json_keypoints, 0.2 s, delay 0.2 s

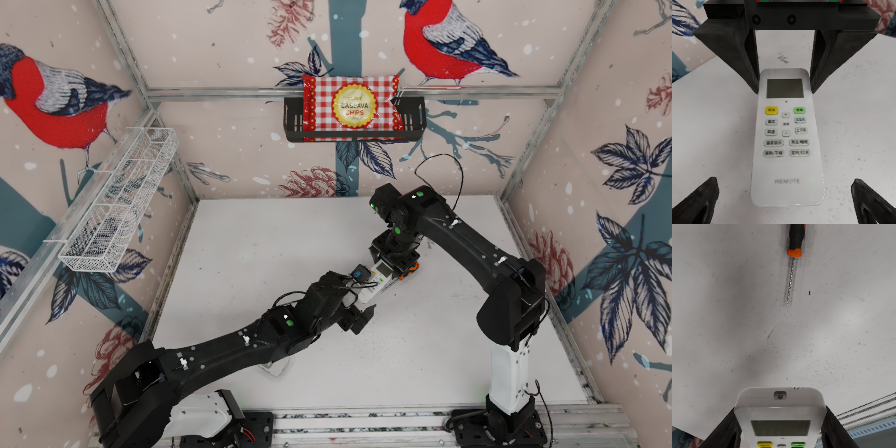R 326 -69 171, 1 15 -99, -73 -67 -11, 55. L 255 8 173, 62 -59 -52, -74 -67 -12, 93. Camera -123 66 884, 64 -1 -77, -1 -100 0
{"right": {"points": [325.7, -87.2, 289.9, 353.7, -43.9, 175.3, 299.1, -94.1, 167.3]}, "left": {"points": [180.8, 78.2, 235.1, 213.6, -30.0, 165.8, 296.8, 45.3, 179.9]}}

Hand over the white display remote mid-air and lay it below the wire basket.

{"right": {"points": [325.7, -87.2, 289.8, 338.9, -57.5, 173.0, 313.8, -80.6, 169.4]}, "left": {"points": [208.2, 47.0, 224.1, 242.6, -64.8, 161.5, 325.5, 11.3, 173.4]}}
